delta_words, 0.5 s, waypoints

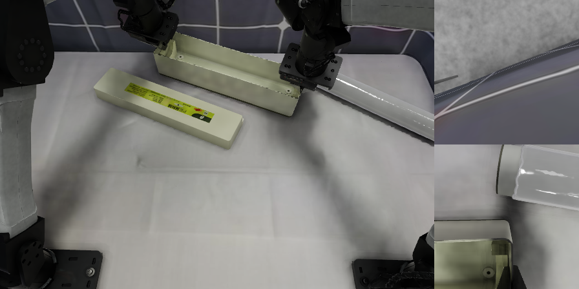R 178 491 437, 9 97 23, 91 1 -41, 2. L -130 490 569, 12 95 29, 92 1 -39, 3. Camera 549, 0 86 52, 100 1 0

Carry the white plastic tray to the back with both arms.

R right 4 down 3 near 4 tipnear 1 tipright 1 open 32 L right 7 down 3 near 2 cw 1 open 30
